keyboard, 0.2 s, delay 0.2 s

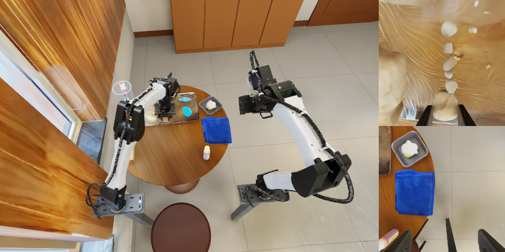R 227 651 495, -4 88 47, 100 0 7, 69. L -150 873 598, -10 99 -1, 99 10 9, 26. Camera 900, -2 85 53, 100 3 0

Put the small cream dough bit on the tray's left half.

L> z11
